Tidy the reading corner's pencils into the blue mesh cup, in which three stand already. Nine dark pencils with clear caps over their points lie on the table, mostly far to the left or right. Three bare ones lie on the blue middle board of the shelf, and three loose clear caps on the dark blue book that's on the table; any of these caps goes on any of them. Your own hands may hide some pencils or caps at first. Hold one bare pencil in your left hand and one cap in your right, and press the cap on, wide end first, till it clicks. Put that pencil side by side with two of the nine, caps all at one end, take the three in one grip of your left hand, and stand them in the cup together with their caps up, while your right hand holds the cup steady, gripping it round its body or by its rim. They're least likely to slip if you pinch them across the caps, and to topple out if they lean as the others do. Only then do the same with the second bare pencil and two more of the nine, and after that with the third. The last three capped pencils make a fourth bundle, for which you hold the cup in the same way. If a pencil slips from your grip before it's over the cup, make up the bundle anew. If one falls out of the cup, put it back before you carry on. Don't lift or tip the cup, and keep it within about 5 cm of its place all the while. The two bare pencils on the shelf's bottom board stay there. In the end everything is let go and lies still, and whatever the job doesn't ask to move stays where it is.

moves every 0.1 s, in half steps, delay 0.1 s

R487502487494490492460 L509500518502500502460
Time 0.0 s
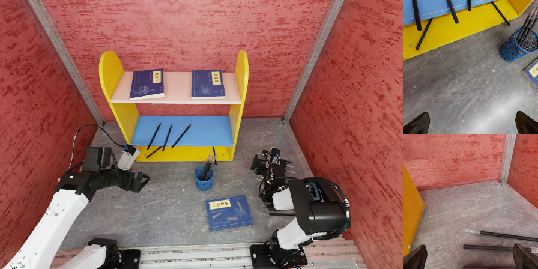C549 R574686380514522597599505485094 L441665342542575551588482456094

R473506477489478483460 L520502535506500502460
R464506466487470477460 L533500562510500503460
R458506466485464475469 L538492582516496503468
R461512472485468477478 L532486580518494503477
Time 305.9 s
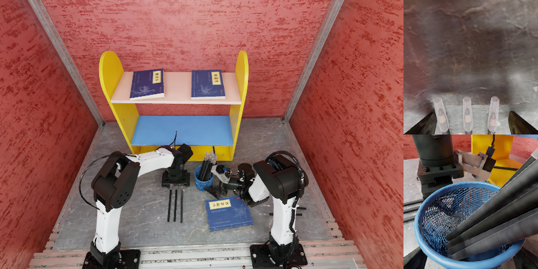C549 R505702357408527529530502595093 L471715354500600498600500504079

L492508496
L492508496
R500502500500500500495 L492506496500498502495
R500502500500500500495 L492504496500498502495
R500500500500500500491 L492504496498500502491
R500498500502500500491 L494504494498500502491
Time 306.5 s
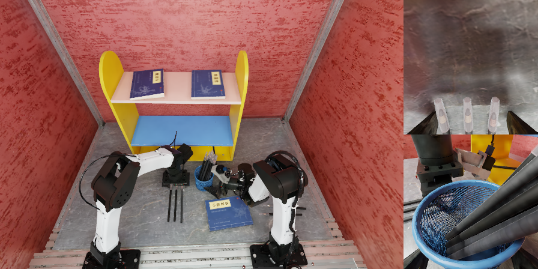C549 R505703357408527529531502595089 L471715354500600498600500504075

R500496500502500500491 L494504494498500502491
R500496500502500500491 L496504494498500502491
R500498498502500500491 L496504494498500502491
R500498498502500500495 L496504492498500502491
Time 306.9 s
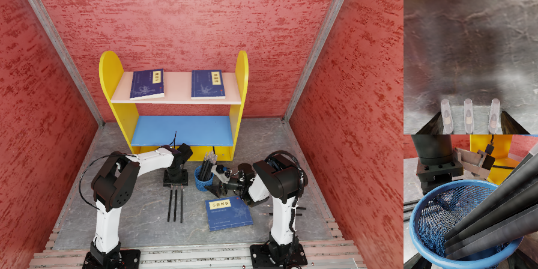C549 R505703358408527529531502595079 L470715354500600499600500505060

R500498500502500500495 L496504492498500502491
R500498498500500500495 L496504492498500502491
R500498498500500500506 L496504492498500502491
L496504492498500502491
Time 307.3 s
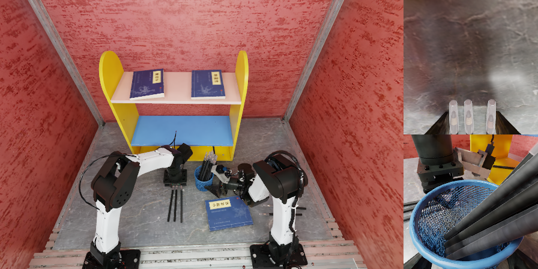C549 R505703358408527529531502595079 L470715355500600499600500505048

L496504492498500502491
L496504492496500502491
L496502492496500502491
L497504490496500502491
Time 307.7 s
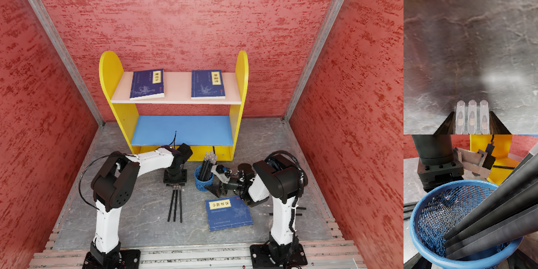C549 R505703358408527529531502595079 L470715355500600500600500505035

L497502490496500502491
L497504490496500502491
L499504490496500502491
L498504492496500502491
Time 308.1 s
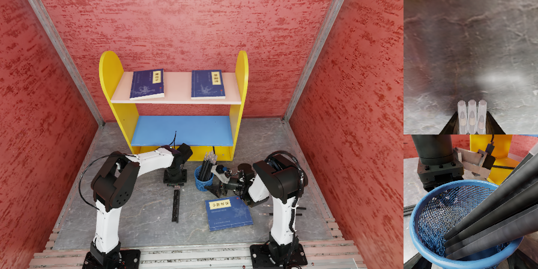C549 R505703358409528530531501595079 L470715355500600500600500505028

L496502492496500502495
L498502492496500502495
L498496492496500502495
L498488492494500502506
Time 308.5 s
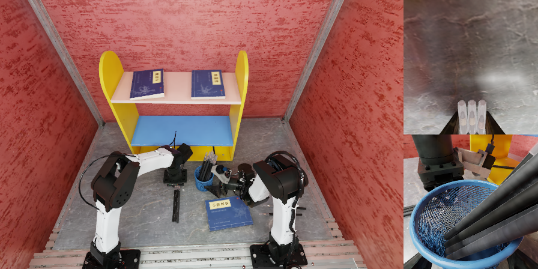C549 R505703357409528530531501595079 L470715355500600500600500505028

L496478492492500502500
L497468490492500502500
L496456492492500502500
L498446496
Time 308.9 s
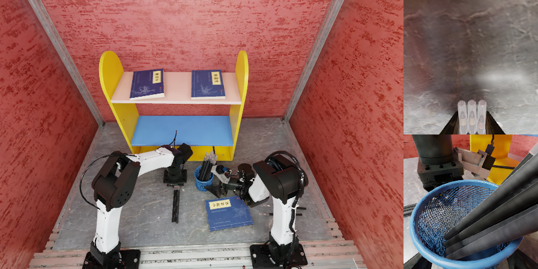C549 R505703357409528530531501595079 L470715354499600498600501504028

L506430504502500498500
L509420511506500494500
L511414513510500495500
L515406515514500493500
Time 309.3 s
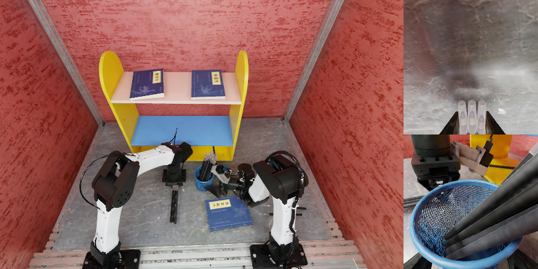C549 R505703357409528530531502595079 L469712352496600493600505504028

L523398517523504489500
L527394519527506487500
L533390522533510486500
L539390524537512486500
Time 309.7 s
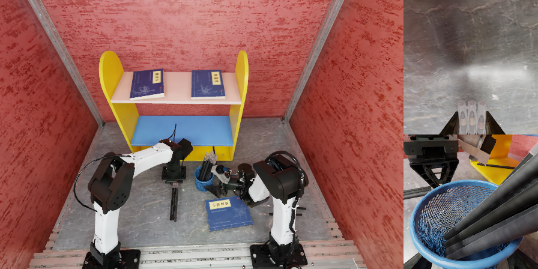C549 R505703357409528530531502595079 L469706353497600495600503504028

L545388528541514486500
L548384533545514484500
L550378537547516482500
L552374541549516480500
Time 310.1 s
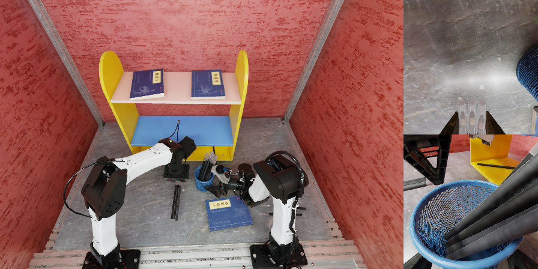C549 R505703357409528530531502595079 L474698353499600505600501497028

L552372541551516481500
L552370541551514481500
L554364541553516479500
L558358541555516477500
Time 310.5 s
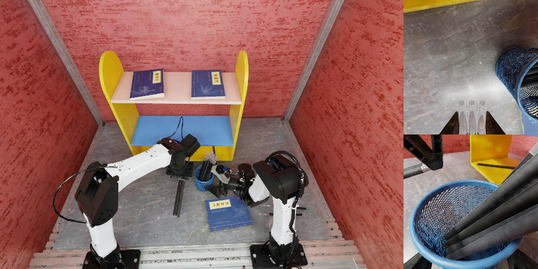C549 R505703357409528530531502595079 L479690354503598519599499489028

L560346543559518475500
L550366539549514478500
L552358539551514477500
L554350539555516475500
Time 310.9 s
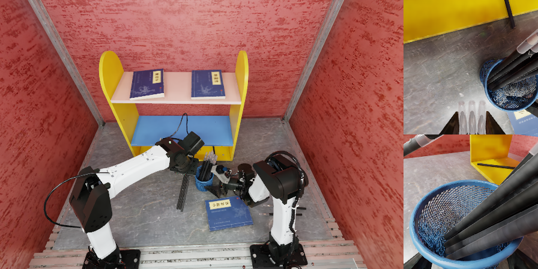C549 R505703357409528530531502595079 L486680357510593535598497479028

L546362534549512477500
L552346535553516473500
L540362532545510474500
L546348532551512473500
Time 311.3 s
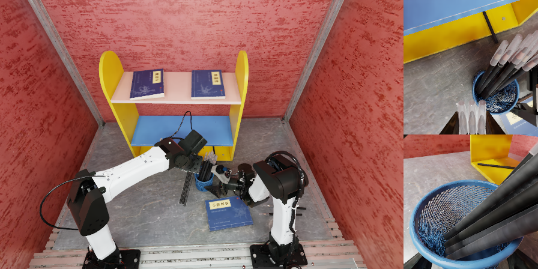C549 R505703357409528529531502595079 L490674359515588544596498471028

L539360528545510474500
L549342529552514471500
L539354526545510472500
L548340531552512469500
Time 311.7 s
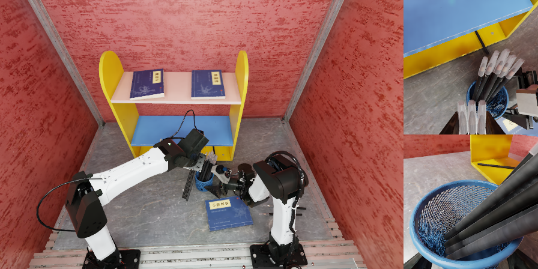C549 R505703357409528529531502595079 L495667361521582553593499464029

L539354528546508470500
L546342532552512469500
L537350526546510470500
L529358522541506472500
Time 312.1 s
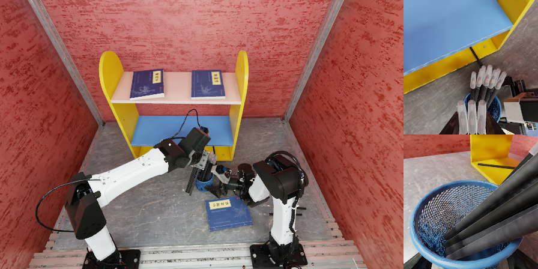C549 R505703357409528529531502595079 L500663364527576559591500458029

L531366526546508468500
L534368534550510467500
L536374536552512467500
L531384528544510470500
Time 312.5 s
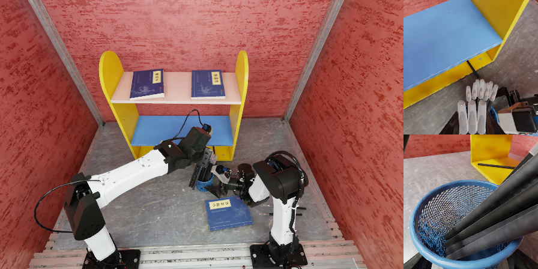C549 R505703357408528529531502595079 L503659367533569564589501454029

L527390525539508472500
L525392523537508472500
L523398521535508472500
L521404523533506472500
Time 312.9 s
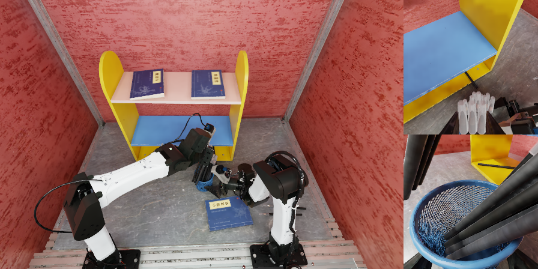C549 R505703357408528529531502595079 L506659369537563568586503450029

L521402525533506472500
L521402525533506472500
L517402523531504474500
L515400523529502473500
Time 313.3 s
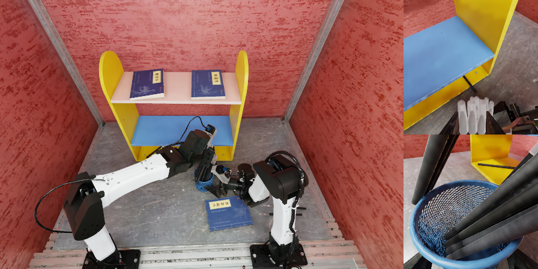C549 R505703357408528529531502595079 L508660370540560569585504447029

L513398521527502473500
L511398521527500473500
L511398521527500473500
L509398520527498473500
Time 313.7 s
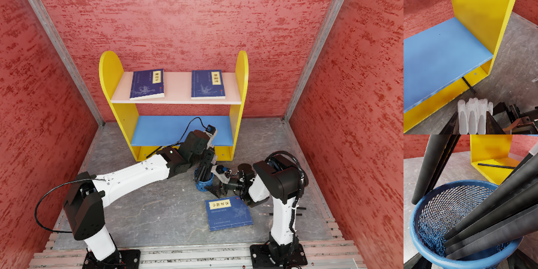C549 R505703357409528529531502595079 L508660370542559569584504446029

L509400518525498475500
L507408516523498477500
L507424512519498481500
L508450508513500487500
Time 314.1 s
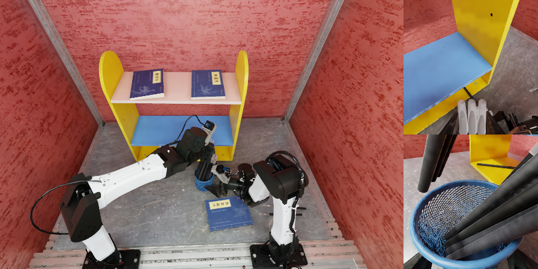C549 R505703358409528530532502595079 L508652372545550574585502447029

L508476502504500494500
L506492498
L504500496
L502508496
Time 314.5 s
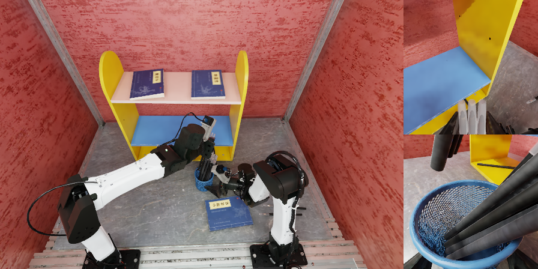C549 R505703357409528530531502595079 L509646374547544576585501447029

L500514494
L500514496
L500514496
L500512498
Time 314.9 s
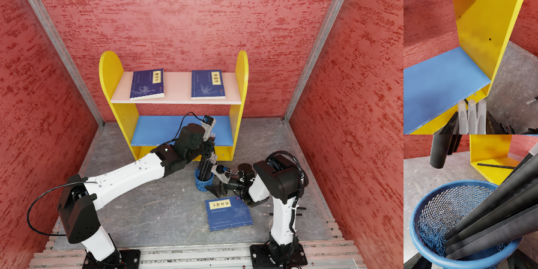C549 R505703357409528530531502595079 L509646374547544576585501447029

L500508498
L500506500
L502504500
L502504500
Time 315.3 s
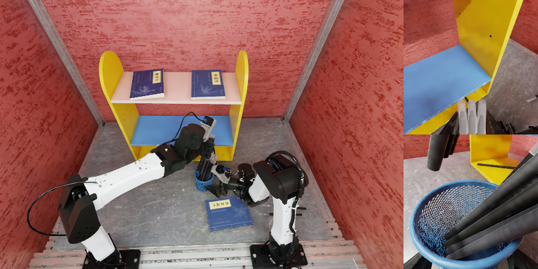C549 R505703357409528530531502595079 L509647373547546576585501447029

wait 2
L500518500508500494500
L498532500517500489500
L494556498516500491500
L492558498512500493500
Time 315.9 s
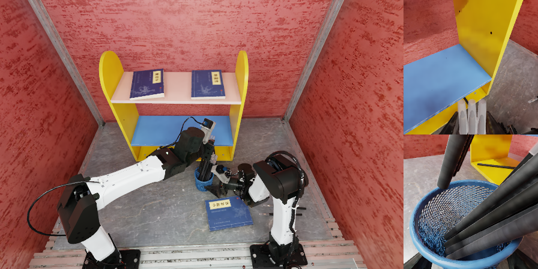C549 R505703357409528529531502595079 L509652373547544576585501447029

L494530498514500491500
L494520496514500491500
L494514496512500493500
L490516493510500497500
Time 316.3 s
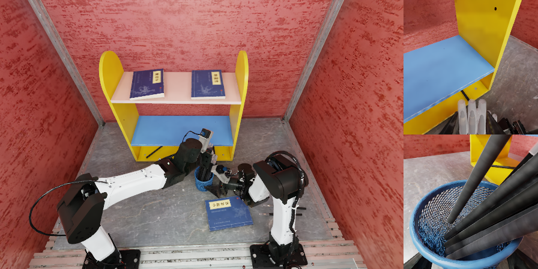C549 R505703357409528529531502595079 L508661372548541577585500447029

L490514493508500496500
L489518489506500498500
L488516491
L488514491
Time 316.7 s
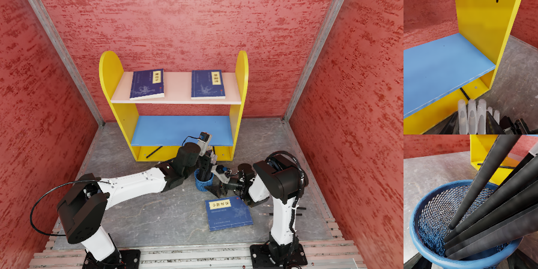C549 R505703357409528529531502595079 L507664372548540578585500447029

L491514489
L489516489
L489516487
L491516488
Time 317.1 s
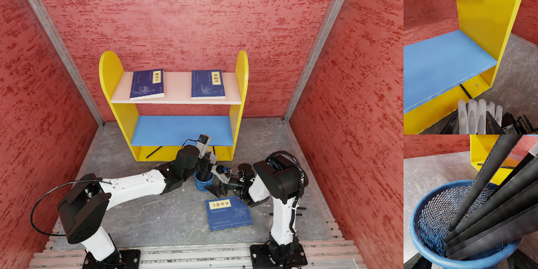C549 R505703357409528529531502595079 L506667371548540578585500448029

L493510490
L493508490
L495506490
L495506490
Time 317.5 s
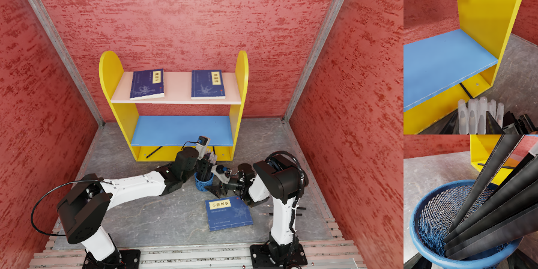C549 R505703357409528529531502595079 L505668371548539579585500448029

L495506490
L495506490
L494504492
L496506494
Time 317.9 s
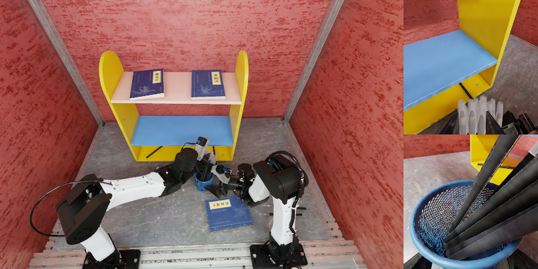C549 R505703357409528529531502595079 L505668371549537579585500448029

L498506496
L498506498
L498506498
L498506498
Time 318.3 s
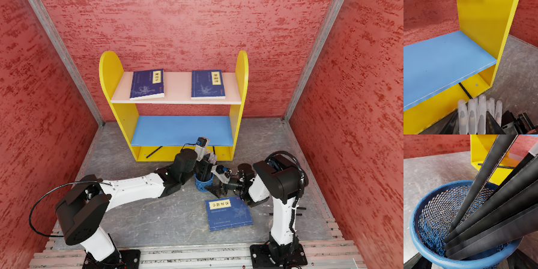C549 R505703357408528529531502595079 L505667370549537579585500447029

L498506498
L498506500
L498506500
L498506500
L498506500
L498506500
L498506500500500502514
L498506500500500502513
L498504500500500502509
L502494502
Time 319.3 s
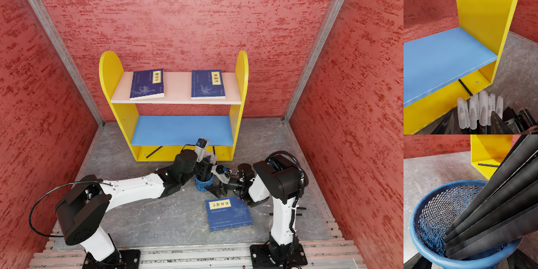C549 R505703357408528529531502595079 L505669370548539579585501447041

L504488504
L504488504
L504488504
L504488504
L495476490
L485464473
L466456454494494498500
L451458439486486499500
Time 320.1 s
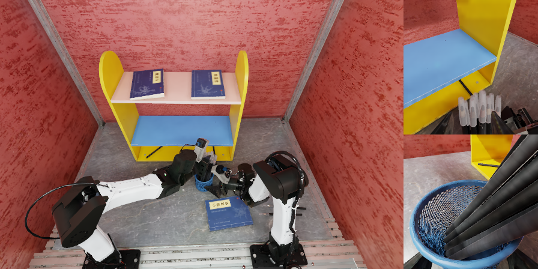C549 R505703357408528529531502595079 L504666368549537579585501447041

L455482448482486503500
L438524457472478507500
L424556466462474508500
L431562472466476508500
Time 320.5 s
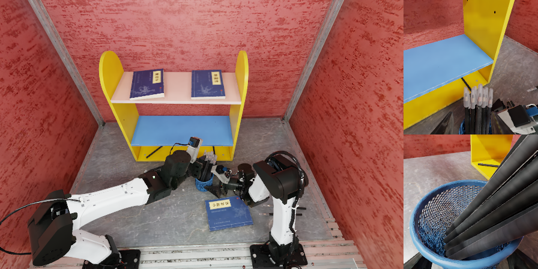C549 R505703357408528529531502595079 L498657360545539580588497452041

L425564470466474508500
L419566472466474508500
L421564474468474506500
L413564474466472506500
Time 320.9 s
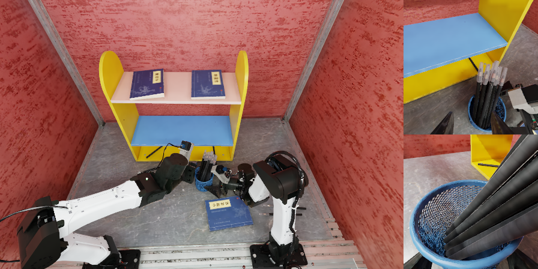C549 R505703357408528529531502595079 L489663356536551578592493462041

L409566471466470506500
L417562474468474506500
L413566470466472506500
L412566467464472506500
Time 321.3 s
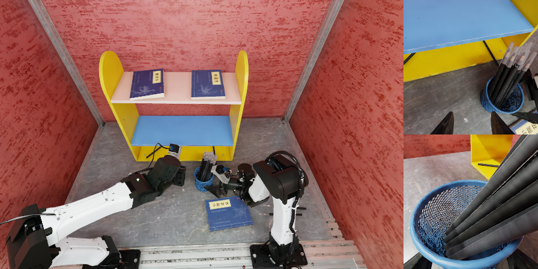C549 R505703357408528529531502595079 L478668353527561575596490474041

L420564468466476506500
L418566464466476506500
L416568460464476506500
L422566460464478506500
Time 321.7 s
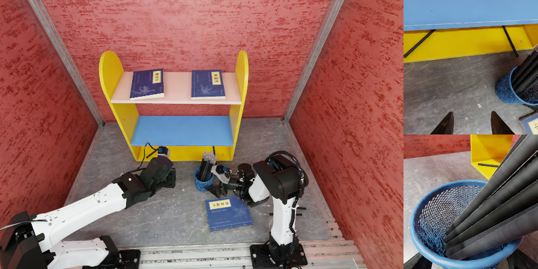C549 R505703357408528529531502595079 L466673350517569570599489487041

L420566458462476506500
L418566456462476506500
L424564456464478504500
L420564452462476504500
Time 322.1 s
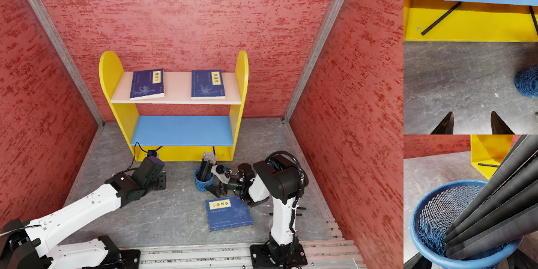C549 R505703357408528529531502595079 L455679347508578562599489500041

L420564450460476504500
L426562452464478504500
L425564448462478506500
L423564446460478504500
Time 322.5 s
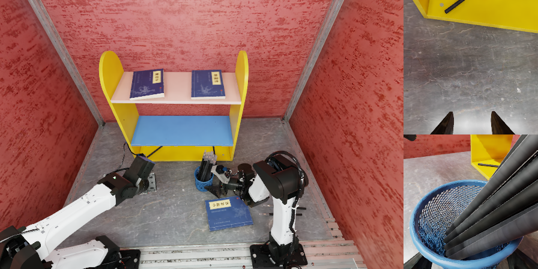C549 R505703357408528529531502595079 L444685344501585553599490513041

L428558450462480504500
L433556448462480504500
L443552449464486504500
L447552449466488504500
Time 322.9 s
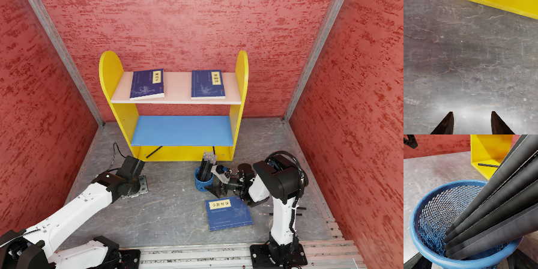C549 R505703357408528529531502595079 L433690341495590543596492527041

L455550450466490504500
L466546454470494502500
L472540457472494503500
L474538459474494503500
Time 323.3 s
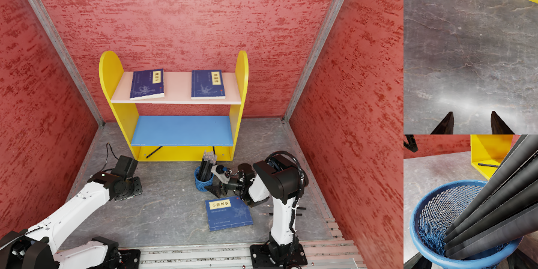C549 R505703357408528529531502595079 L427693339492593536594495533041

L476538459474494503500
L476538459474496503500
L478536459474496501500
L478536459474496501500
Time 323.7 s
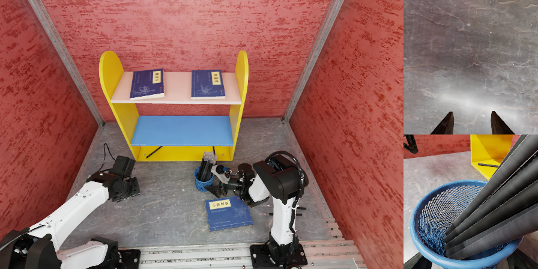C549 R505703357408528529531502595079 L424695338491594533593496536041

L482534459474496501500
L488532459476498501500
L492528462478498501500
L494526462480498501500
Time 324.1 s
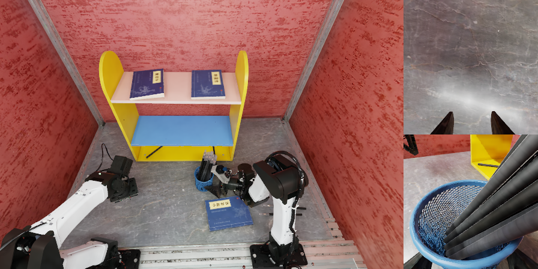C549 R505703357408528529531502595079 L422696337491595530593497537041

L494526462480498501500
L494526464480498501500
L494522468482498501500
L497514478488498501500
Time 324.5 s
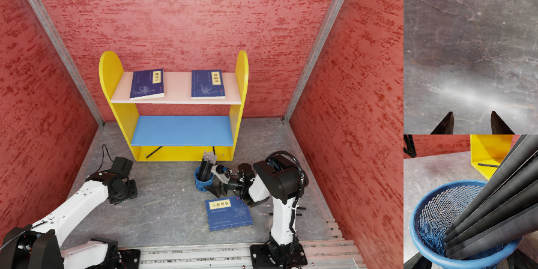C549 R505703357408528529531502595079 L422697335491596527593499537041

L499506488494500500500
L500502496
hold
hold
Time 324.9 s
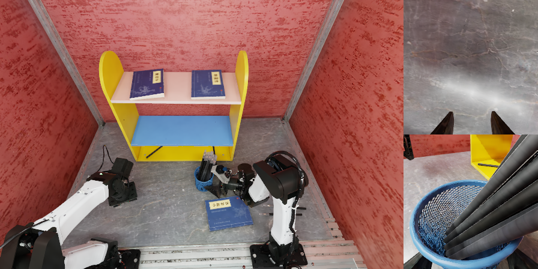C549 R505703357408528529531502595079 L421699332490597521593501538041

hold
R500500500500500500515
R500500500500500500515
R500502500500500500509
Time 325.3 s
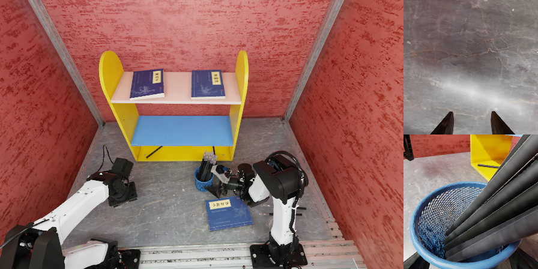C549 R505702358408527530531501595088 L421699332490597521593501538041

R500508498
R502510496
R502512496494500498500
R520506491494500498500
R541504484494500498500
